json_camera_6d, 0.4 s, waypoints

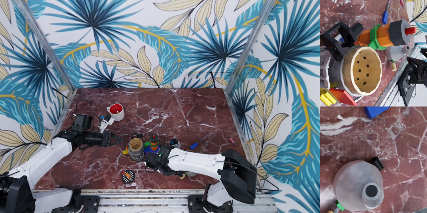R 123 272 768, 49 22 84, 84 -38 -39, 58. L -191 164 772, 86 19 48, 52 -27 -81, 23. Camera 883, 1 -62 -78
{"right": {"position": [0.123, 0.272, 0.768], "rotation": [-0.233, -0.898, 0.373, 0.837, -0.380, -0.393], "gripper": 0.058}, "left": {"position": [-0.191, 0.164, 0.772], "rotation": [0.027, -0.944, 0.330, 0.517, -0.269, -0.813], "gripper": 0.023}}

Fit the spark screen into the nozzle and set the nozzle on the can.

{"right": {"position": [0.141, 0.279, 0.798], "rotation": [-0.238, -0.898, 0.369, 0.839, -0.382, -0.388], "gripper": 0.037}, "left": {"position": [-0.191, 0.164, 0.772], "rotation": [0.027, -0.944, 0.328, 0.517, -0.268, -0.813], "gripper": 0.024}}
